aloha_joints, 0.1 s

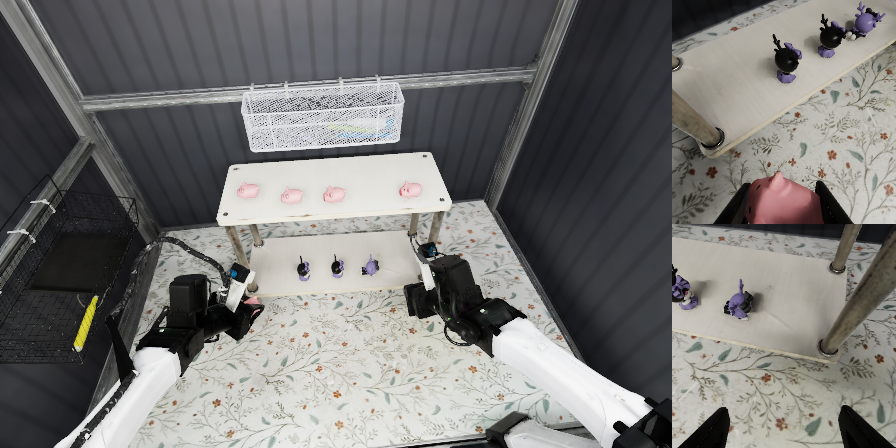R joints 22 63 44 -21 9 7, 320 -203 175, 75 13 -65, 18 -98 1, 71. L joints -10 69 43 -16 24 18, 328 182 162, 61 -51 -60, -62 -78 3, 40. Camera -120 10 874, 69 -4 -72, -10 -99 -4
[-0.167, 1.202, 0.755, -0.273, 0.422, 0.312, 0.43, 0.380, 1.104, 0.764, -0.372, 0.162, 0.118, 0.76]

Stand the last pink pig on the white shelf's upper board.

[-0.284, 1.158, 0.946, -0.474, 0.097, 0.059, 0.39, 0.380, 1.104, 0.764, -0.372, 0.162, 0.118, 0.76]
